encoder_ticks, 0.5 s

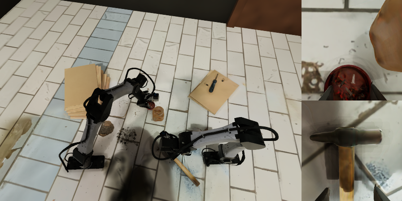R joints 86 91 53 -45 7 47, 39 -99 47, 12 11 -99, 62 -78 -1, 52. L joints -36 135 103 -45 32 63, 352 15 30, -14 -55 -82, -97 23 1, 44. Camera -185 41 991, 51 -3 -86, -4 -100 1
3027,3087,2647,1535,2130,2585,52,1638,3578,3222,1537,2417,2770,44

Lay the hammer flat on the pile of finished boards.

3031,3145,2616,1618,2134,2594,52,1637,3577,3217,1544,2416,2769,85
